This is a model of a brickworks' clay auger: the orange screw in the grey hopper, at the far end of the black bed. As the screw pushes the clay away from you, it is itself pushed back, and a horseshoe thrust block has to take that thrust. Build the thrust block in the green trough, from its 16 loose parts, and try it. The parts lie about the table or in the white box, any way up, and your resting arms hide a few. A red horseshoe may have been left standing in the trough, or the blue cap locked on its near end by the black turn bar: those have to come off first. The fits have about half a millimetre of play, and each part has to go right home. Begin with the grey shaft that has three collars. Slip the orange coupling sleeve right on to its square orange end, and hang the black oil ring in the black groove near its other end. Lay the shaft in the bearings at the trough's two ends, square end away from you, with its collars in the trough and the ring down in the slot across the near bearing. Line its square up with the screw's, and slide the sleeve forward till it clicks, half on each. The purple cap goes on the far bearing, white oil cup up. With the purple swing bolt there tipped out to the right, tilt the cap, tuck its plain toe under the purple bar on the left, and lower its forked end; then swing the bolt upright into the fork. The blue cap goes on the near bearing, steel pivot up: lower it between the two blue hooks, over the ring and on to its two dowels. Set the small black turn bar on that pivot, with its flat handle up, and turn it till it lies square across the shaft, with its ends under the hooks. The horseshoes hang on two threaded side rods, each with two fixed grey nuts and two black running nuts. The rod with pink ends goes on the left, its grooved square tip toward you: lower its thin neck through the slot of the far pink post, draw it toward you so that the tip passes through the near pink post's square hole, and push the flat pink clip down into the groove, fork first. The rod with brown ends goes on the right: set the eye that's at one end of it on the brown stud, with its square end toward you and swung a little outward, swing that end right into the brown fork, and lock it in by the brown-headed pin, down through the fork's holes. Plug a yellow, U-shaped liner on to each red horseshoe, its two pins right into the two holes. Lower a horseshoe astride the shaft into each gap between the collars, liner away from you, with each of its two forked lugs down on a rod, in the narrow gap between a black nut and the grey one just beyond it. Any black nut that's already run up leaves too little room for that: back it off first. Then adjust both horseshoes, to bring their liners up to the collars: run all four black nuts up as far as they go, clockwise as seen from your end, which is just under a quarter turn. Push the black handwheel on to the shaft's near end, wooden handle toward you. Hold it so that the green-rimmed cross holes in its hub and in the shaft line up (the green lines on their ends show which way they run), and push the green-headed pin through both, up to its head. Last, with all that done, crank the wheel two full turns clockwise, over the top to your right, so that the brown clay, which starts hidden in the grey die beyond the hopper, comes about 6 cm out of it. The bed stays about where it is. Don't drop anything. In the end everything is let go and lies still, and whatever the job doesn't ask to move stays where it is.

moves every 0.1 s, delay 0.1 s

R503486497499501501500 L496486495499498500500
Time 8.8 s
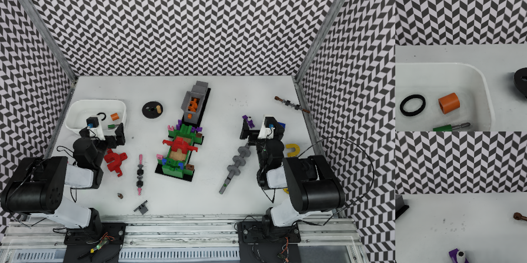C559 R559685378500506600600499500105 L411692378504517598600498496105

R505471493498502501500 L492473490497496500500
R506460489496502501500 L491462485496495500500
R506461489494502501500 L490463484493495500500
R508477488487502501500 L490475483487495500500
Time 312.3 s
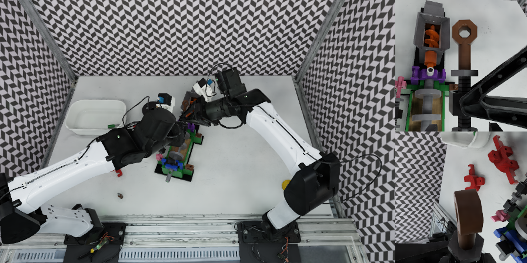C559 R486655357416554508554581522022 L485656353541558570591470472039

L503503501
L502504501
L501504500
L501505499
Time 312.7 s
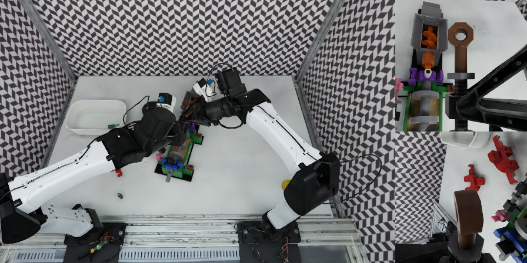C559 R486655357416554508554581522022 L486655353543557570590469470039

L500505499
L500505499
L500503499
hold
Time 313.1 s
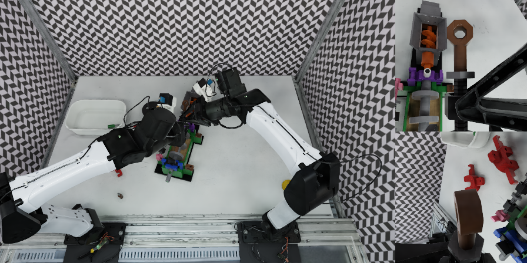C559 R486655357416554508554581522022 L486657353542558570590470470039

hold
hold
L500500500500500500461
L500500500500500500461
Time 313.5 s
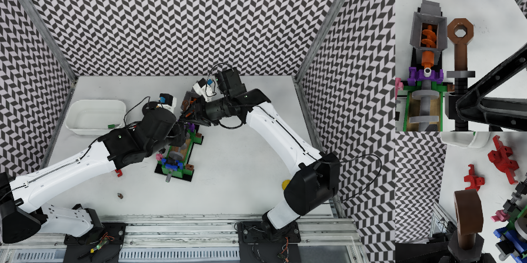C559 R486655357416554508554581522022 L486657353542558570591470471020

L500500500500500500481
L501499499500500499481
L501499499500500499481
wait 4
R500499500500500500514
R500499500500500500514
R500499500500500500512
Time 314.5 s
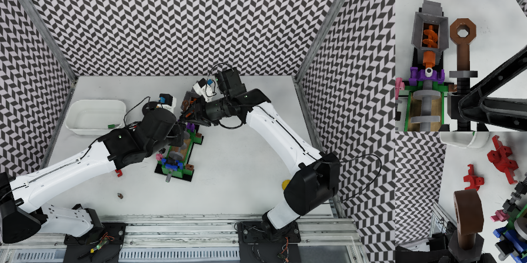C559 R487655357416554508554581522034 L486657353542558570591470470020

hold
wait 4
R510491498
R520483497500499501500
R522483497
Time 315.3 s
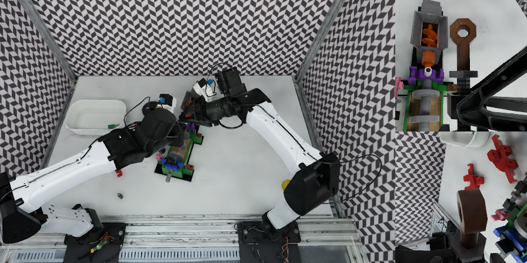C559 R488654357417555507555581522034 L486657353542558570591470471020

R520486496
R514490492
R511490490
R511487492501499502500
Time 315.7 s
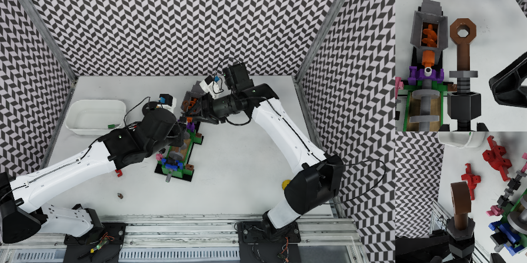C559 R492653357417555507556581521034 L486657353542558570591470471020

R512486493
R510486493502499502500
R507486493502499503500
R504487493502498503500
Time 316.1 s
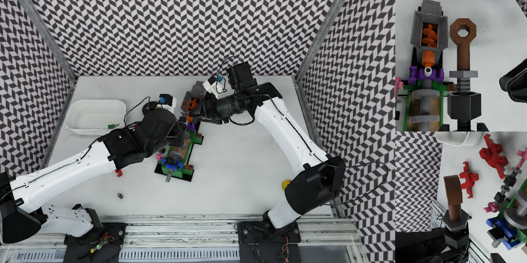C559 R495652357417556507556580520034 L486657353542558570591470471020

R503488494502499503500
R503488494502499503500
R503488495503499503500
R503490495502499502500
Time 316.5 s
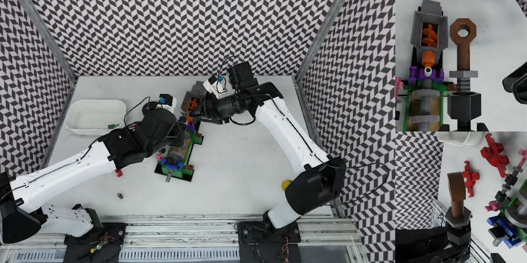C559 R495651356417555507555581521034 L486657353542558570591470471020

R502494497
R501498499
hold
hold
